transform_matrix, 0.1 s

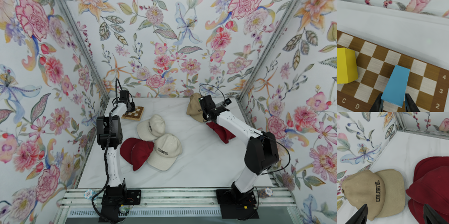R 444 -240 208, 67 -48 -56, -73 -55 -40, 70. L 572 347 77, 60 10 -79, 18 -98 1, 26. Camera -131 59 877, 64 -1 -77, -1 -100 0
right matrix: 0.114 -0.729 0.675 0.444 -0.677 -0.554 -0.484 -0.240 0.727 -0.402 -0.557 0.208; gripper: 0.070
left matrix: 0.778 0.183 0.601 0.572 0.150 -0.983 0.104 0.347 0.610 0.009 -0.792 0.077; gripper: 0.026

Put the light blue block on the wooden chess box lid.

right matrix: 0.114 -0.728 0.676 0.444 -0.678 -0.554 -0.483 -0.240 0.726 -0.403 -0.557 0.208
left matrix: 0.785 0.189 0.591 0.577 0.148 -0.982 0.117 0.345 0.602 -0.005 -0.798 0.056; gripper: 0.000
